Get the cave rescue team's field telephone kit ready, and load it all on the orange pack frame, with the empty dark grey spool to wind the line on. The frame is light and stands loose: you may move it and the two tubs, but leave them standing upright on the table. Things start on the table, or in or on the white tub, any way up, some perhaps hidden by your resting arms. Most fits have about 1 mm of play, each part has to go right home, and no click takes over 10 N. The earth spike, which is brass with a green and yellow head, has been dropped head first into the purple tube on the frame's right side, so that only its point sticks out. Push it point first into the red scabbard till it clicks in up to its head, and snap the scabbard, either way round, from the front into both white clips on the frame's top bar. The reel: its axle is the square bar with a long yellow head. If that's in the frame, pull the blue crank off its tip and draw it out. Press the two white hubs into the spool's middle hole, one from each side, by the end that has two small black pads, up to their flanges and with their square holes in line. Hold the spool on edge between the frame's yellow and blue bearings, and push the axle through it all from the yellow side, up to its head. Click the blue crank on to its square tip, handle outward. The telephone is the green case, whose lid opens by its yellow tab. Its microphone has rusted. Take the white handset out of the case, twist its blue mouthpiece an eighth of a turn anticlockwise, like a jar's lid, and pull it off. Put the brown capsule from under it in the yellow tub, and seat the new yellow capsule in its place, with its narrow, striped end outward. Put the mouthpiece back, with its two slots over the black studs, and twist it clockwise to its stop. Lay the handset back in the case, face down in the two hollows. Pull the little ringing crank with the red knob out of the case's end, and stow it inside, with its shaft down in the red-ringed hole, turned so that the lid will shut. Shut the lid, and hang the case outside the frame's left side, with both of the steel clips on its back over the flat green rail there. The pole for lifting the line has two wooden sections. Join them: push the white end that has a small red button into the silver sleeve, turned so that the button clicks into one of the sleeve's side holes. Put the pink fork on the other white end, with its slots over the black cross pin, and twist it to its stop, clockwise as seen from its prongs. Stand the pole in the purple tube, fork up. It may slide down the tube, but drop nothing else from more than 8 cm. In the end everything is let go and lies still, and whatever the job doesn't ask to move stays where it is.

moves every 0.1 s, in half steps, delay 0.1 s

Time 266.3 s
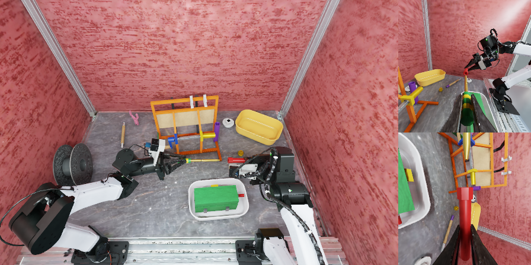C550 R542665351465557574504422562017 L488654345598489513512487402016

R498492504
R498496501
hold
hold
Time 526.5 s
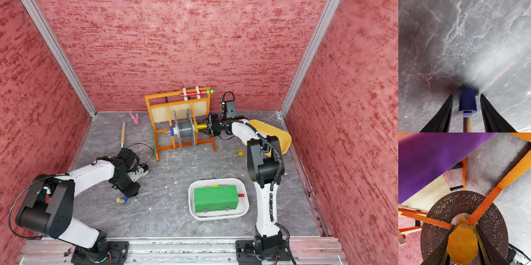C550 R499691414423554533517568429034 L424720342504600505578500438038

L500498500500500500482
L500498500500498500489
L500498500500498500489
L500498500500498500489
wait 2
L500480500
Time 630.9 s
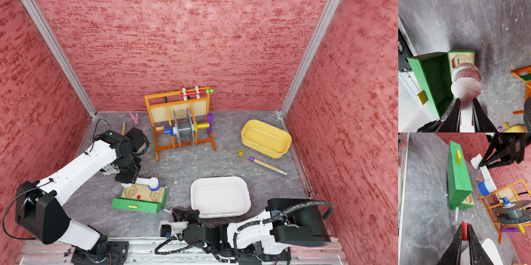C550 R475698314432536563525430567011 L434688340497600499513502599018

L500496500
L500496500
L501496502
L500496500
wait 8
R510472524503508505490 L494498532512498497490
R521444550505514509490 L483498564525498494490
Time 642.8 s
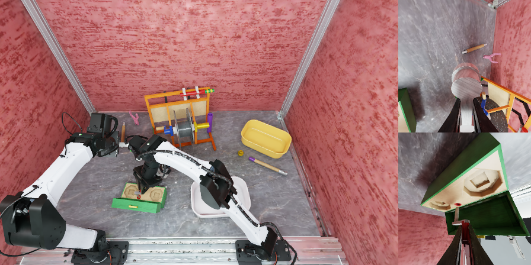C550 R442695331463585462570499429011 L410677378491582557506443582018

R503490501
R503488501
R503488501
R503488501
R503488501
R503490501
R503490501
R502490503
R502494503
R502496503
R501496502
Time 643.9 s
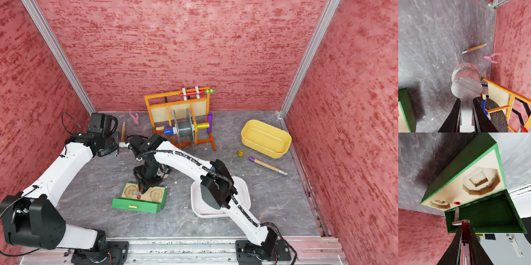C550 R442694331463585462570499429011 L410677378491582557506443582018

R501496502
R501496502
R501496502
R501496502
R501496502
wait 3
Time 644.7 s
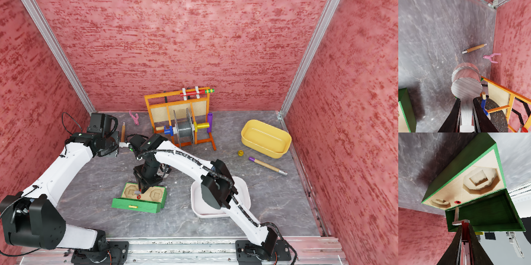C550 R442693331462585463570500429011 L410677378491582557506443582018

hold
R501508502
R501514502
R501518502
R496518505
R494510506
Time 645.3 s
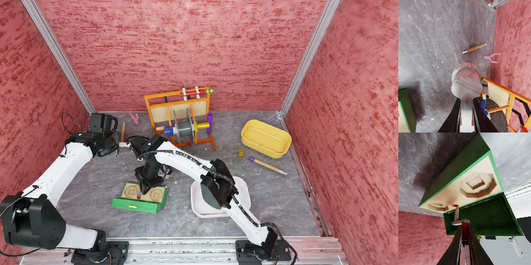C550 R444695331464585461570497428011 L410677378491582557505443582018

R493510507
R493514507
R491518505
R491524505
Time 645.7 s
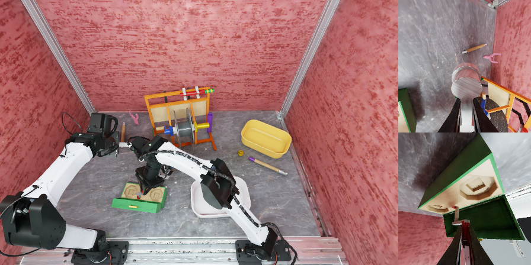C550 R444696331463584461570498428011 L410677378491582557505443582018

R494524506
R494522506
R498518504
R499514503
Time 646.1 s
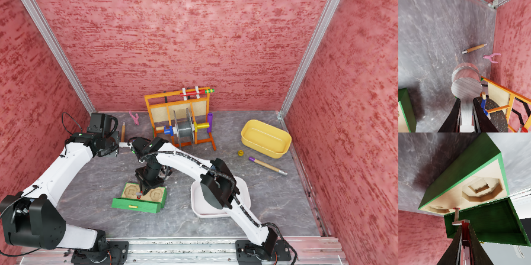C550 R443697331461584462570499428011 L410677378491582557505443582018

R499514503
R499514503
R499512503
R499512503
R499512503
R499512503
R499512503
R499512503
R499512503
R499512503
R499512503
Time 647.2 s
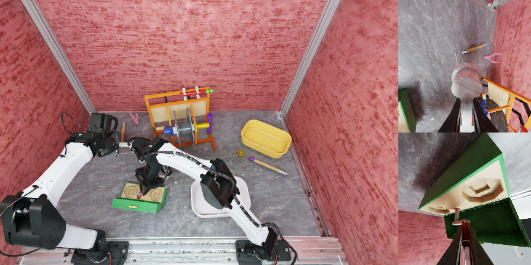C550 R443698331461584462570500428011 L410677378491582557505443582018

R499510503
R499510503
R499510503
R499518503
R499526503
R499532503
R501534502
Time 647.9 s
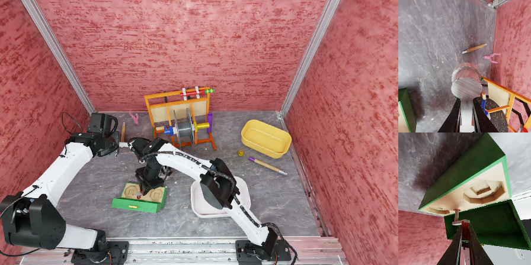C550 R443699331461584462570500429011 L410677378491582557505443582018

R501528502502500496490
R501526502
R501524502
R501526502
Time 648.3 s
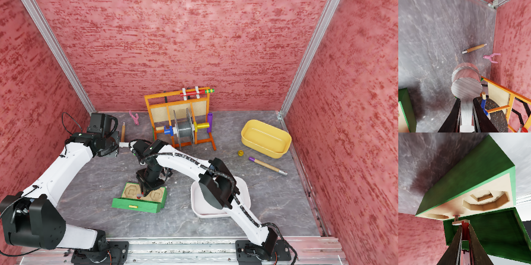C550 R443702331462584462570500429011 L410677378491582557505443582018

R501522502
R500516500
R500514500
R500512500
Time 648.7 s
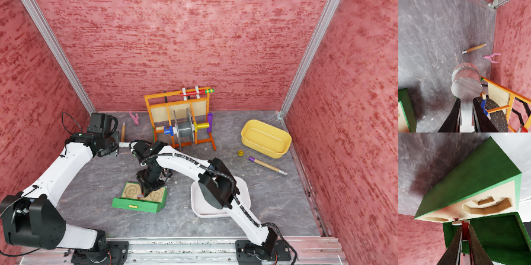C550 R443703331462584462570500429011 L410677378491582557505443582018

R500512500
R501514502
R500512500
R500512500
R500512500
R501514502
R500512500
R500514500
R500512500
R500518500
R500522500
R500522500
R500518500
R500516500
R500514500
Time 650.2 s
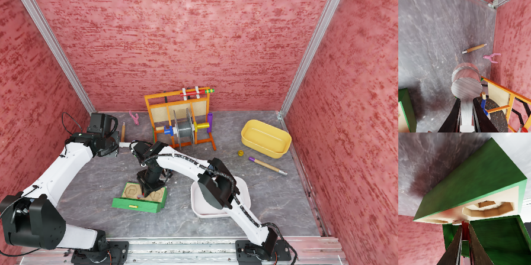C550 R443704331462584462570500429011 L410677378491582557505443582018

R500514500
R500514500
R500514500
R500514500
R501514502
R501514502
R501512502
R502512499
R502512499
R502512499
R502510499
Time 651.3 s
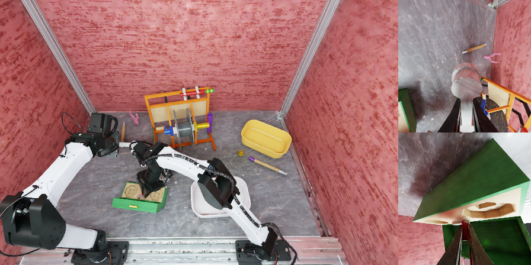C550 R443704331462585463570500429011 L410677378491582557505443582018

R502510499
R502510499
R502510499
R502510499
R502510499
R502510499
R502510499
R502510499
R500504500499500498540
R500500500500500500540
R499498498500500500532
R498496497498500501505
R496492498
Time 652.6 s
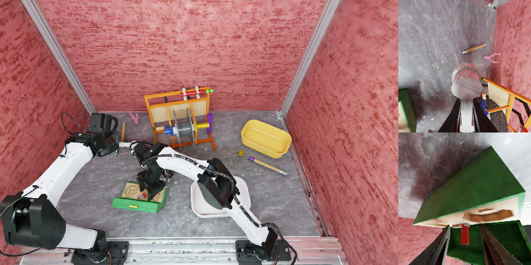C550 R443706332463586464570500429052 L410677378491582557505443582018

R496492498
R500476500
R502462503
R506440506
R506420510
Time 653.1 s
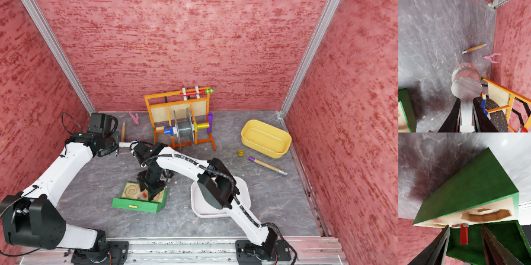C550 R444705332464586464570500429053 L410677378491582557505443582018

R513404513500494512515 L524480509515516498490
R523402514502490515515 L548460517529532494490
R535380511510478531508 L577432518551554495490
R540342508517468551500 L601408516563570496490
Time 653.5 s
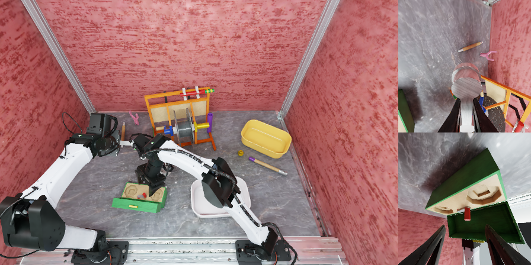C550 R445696335462586465571503430067 L413675379495578563510438578018

R545302501527458568500 L609388506574578499490
R551282495535454577500 L613372504583580501490
R555288483544450579500 L611366486589578507490
R558306476547448577500 L609362471593576511490
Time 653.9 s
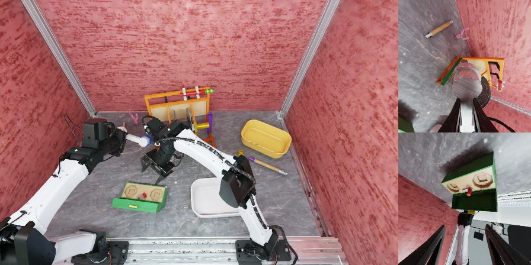C550 R453674338447579469577530444067 L426662379520555581530418548018

R563320469554448577500 L604356448598574515490
R565324465560448578500 L597350433604572516490
R571330454565448575500 L588350411610568519490
R569328448570450577500 L582354393614564522490
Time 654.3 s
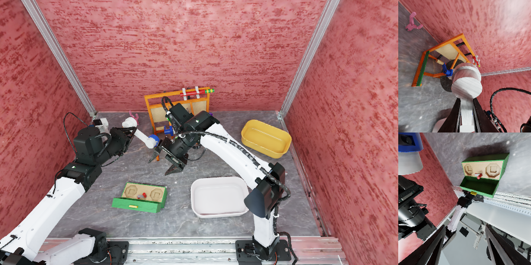C550 R465651335430567473572563471067 L440646373546522586543410500018

R561352446565456568500 L574364372617558522490
R550378448559460558500 L566372359620554523490
R526414463541470543500 L553386345622548524490
R509442476526478531500 L544400335624544523490
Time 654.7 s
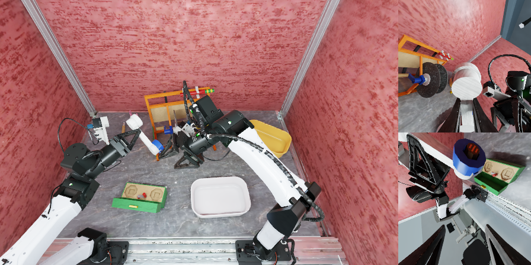C550 R475634329419554478555584503067 L450630357568488572543427447018

R501460486515484521500 L532420330622538519490
R500462488511488519500 L525438330619532518490
R500460488509490518500 L515458352603524514490
R501462490508492516500 L509472373589518511490
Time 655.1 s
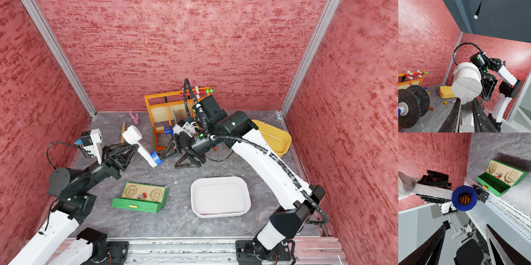C550 R476632328418552477551585510067 L455619334582464544534470411018

R501462490508492516500 L504484415564510508490
R501462490508492516500 L503496451538506505490
R501462490508492516500 L504504476521502504490
R501462490508492516500 L503508486511502503490
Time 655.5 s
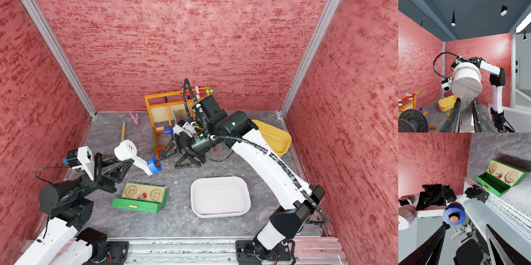C550 R476632328418552477551585510067 L455614322585455527529498404018

R501462490508494516500 L504512491507502503490
R501462490506494517500 L503512493507500503490
R501462490506494517500 L501512494
R501460490506494517500 L501512494
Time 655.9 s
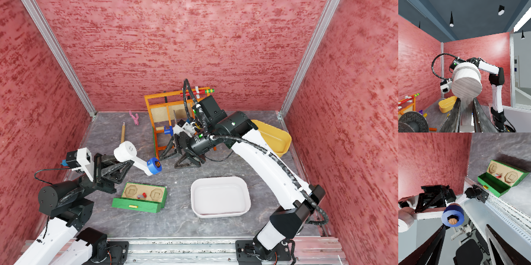C550 R475633328418552476551585510067 L456614321586455525529501404018

R502456487508494516500 L501512494
R502456487508494516500 L501512494
R502456487506494517500 L501512494
R502456487506494517500 L501512494
R502456487506494517500 L502512496
R503456486505494516500 L502512496
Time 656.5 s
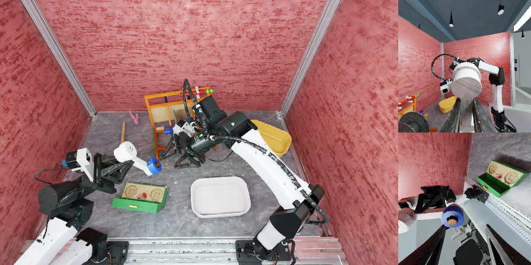C550 R475633328418552477551586511067 L456614321586455525529501404018

R503458486505494516500 L502510496
R504460488507494515500 L500508496
R503460489507494515500 L500508496
R503462489507494512500 L500508496
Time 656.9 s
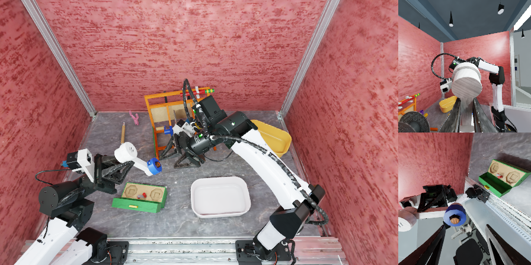C550 R475632328417551476550586510067 L456615321586455525529502404018

R504462491507496512500 L501506497
R504462491507496512500 L501506497
R504462491507496512500 L501504497
R504462491507496512500 L501504497
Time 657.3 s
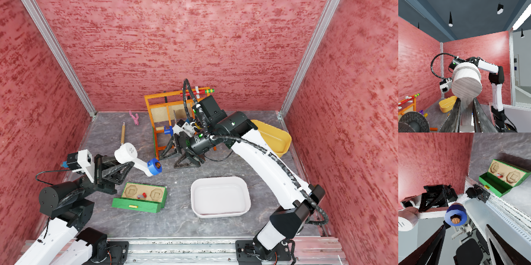C550 R475632328417550476549586510067 L456615320586455524528502404018

R504462491507496512500 L500504500
R504464491507496512500 L500504500
R504472491506496510500 L500506500
R503484493504496507500 L500506500
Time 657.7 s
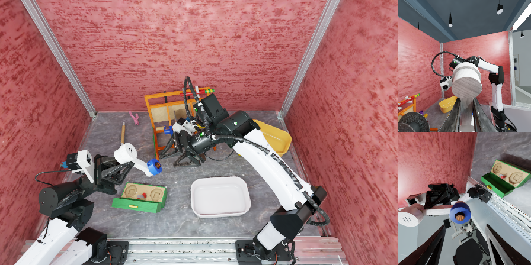C550 R475629327416548476547588512067 L456615320586455524528503404018

R499492498 L500506500
R498496501 L500504500
R498496501 L500504500
R498496501
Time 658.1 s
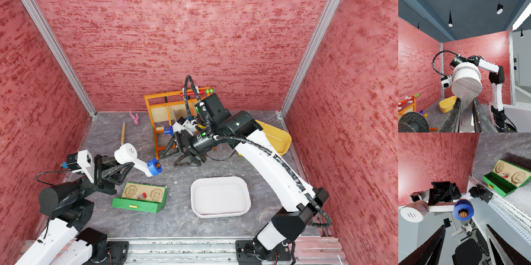C550 R476628327415547475545588513067 L456615320586455524528503404018

R497496502
R497496502
R497498502
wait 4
R485506498502500503500
R472514496501500506500
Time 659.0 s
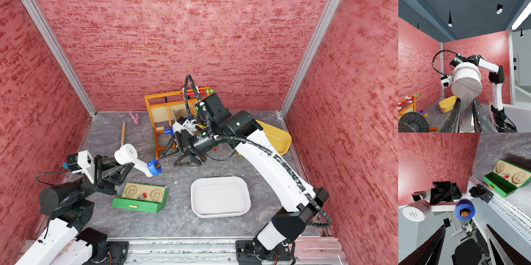C550 R476627327415546475544589514067 L456615320586455524528503404018

R463522492
R461524491498500504500
R469516495
R476514499
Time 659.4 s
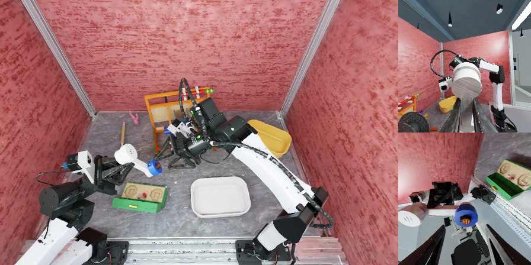C550 R471629326414543474541590515067 L456615320586455524528503404018

R480514498
R481518495
R482520497498506497500
R482522497498506497500
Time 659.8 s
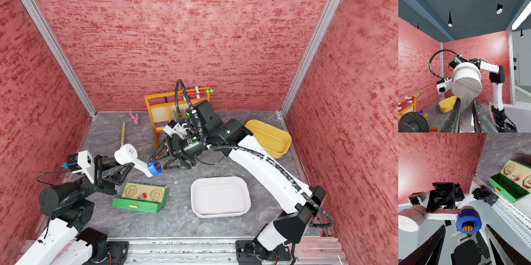C550 R468630325413542473539591515067 L456615320586455524528503404018

R482522497500506496500
R486518499500506496500
R491514501500506496500
R495516503500506496500
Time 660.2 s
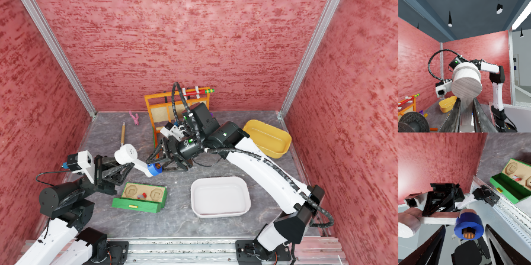C550 R466631324413541473539591514067 L456615320586455524528503404018

R497516502500504496500
R497518502500504496500
R497518499499504494500
R498518501499504494500
R498518501499504494500
R497518499499504494500
R498518501499504494500
R498518501499504494500
R498518501499504494500
R498518501499504494500
R497518499499504494500
R497516499499504494500
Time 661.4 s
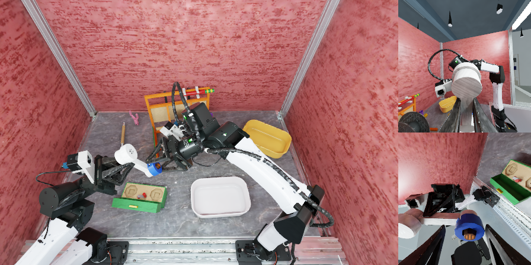C550 R466631325413542474539591514067 L456615320586455524528503404018

R497512499
R500506500
R500506500
R499512498
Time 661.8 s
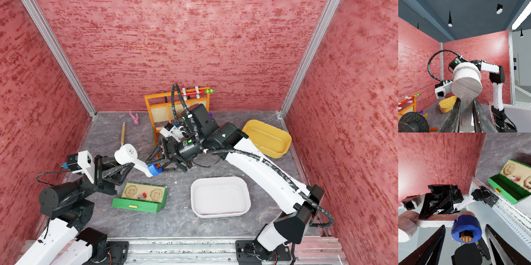C550 R465632325413543475541590514067 L456615320586455524528503404018

R499518498499504494500
R497516499499504494500
R499508498
R500506500
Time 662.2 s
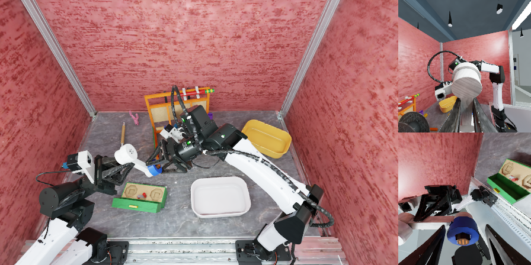C550 R465634325414544475542590513067 L456615320586455524528503404018

R500498500500502500500
R502492499501500502500
R502492499
R502492499
R502492499
R502492499
R502492499
R502492499
R502492499
R502492499
R501492497
R501494497
R501496497
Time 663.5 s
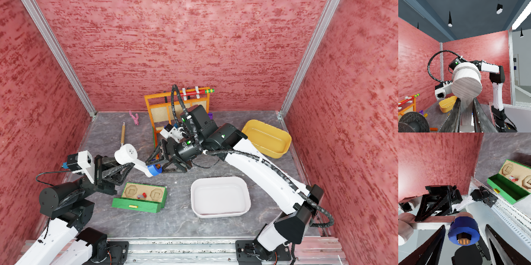C550 R465633325414544476542590513067 L456615320586455524528503404018

hold
hold
R502498499498500501465
R502498499499500503465
R502498499498500501481
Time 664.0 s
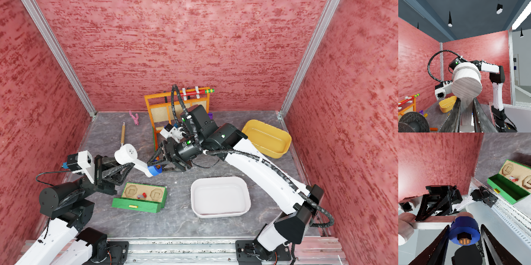C550 R465633325414544476542590513049 L456615320586455524528503404018

R501500497500498500488
R501500497500498500488
R501498497500498500488
hold
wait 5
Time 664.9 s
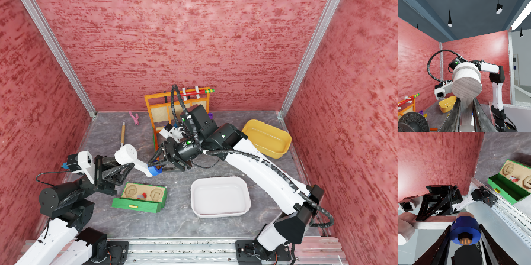C550 R465633324414544476542590514046 L456615320586455524528503404018

hold
hold
R501500497521488508490
R501502497543478513490
R501502497566466520490
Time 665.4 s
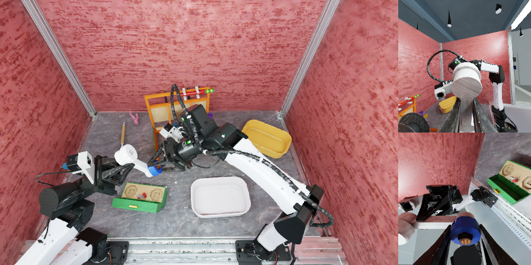C550 R465633324414544476541590516046 L456615319586455523528506404018

R501502497587456527490 L500502504492502498490
R501502494603448531490 L499502510483504496490
R501504497616442532490 L498500515476504491490
R500504500616444532490 L495500522468504489490
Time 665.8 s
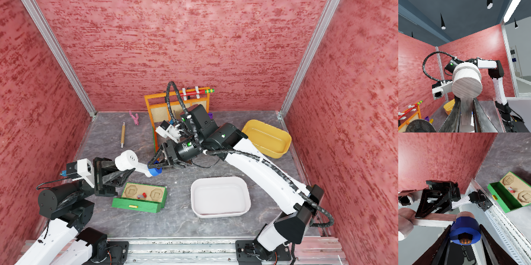C550 R465633324414543475530585544046 L457615317588456518528517406018

R499504503599454528490 L495500522473502491490
R500504504564472517490 L498500515482500494490
R500504504540484511490 L498500513486500497490
R499504506512498504490 L497500511489500497490
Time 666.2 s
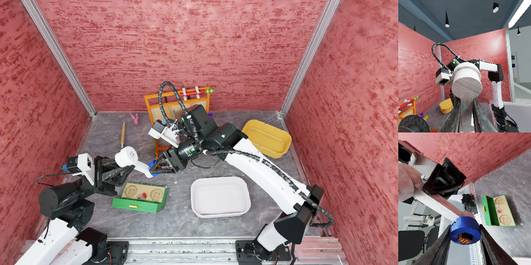C550 R465633323414543474506560580046 L456615318587456521527508404018

R499504506492506498490 L499500510491498496490
R499504506491508496490 L499500510492500498490
R499504506492508498490 L499500510492498498490
R499504506493506497490 L497502511492498498490
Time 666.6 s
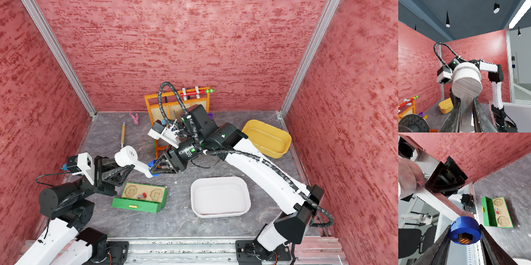C550 R465633323414543474505558581046 L456615319587455522527506404018

R499504506494506499490 L498502508493498497490
R499504506494506499490 L498500508493498497490
R499504506494506499490 L498500508493498497490
R499504506496506498490 L498500508494498499490
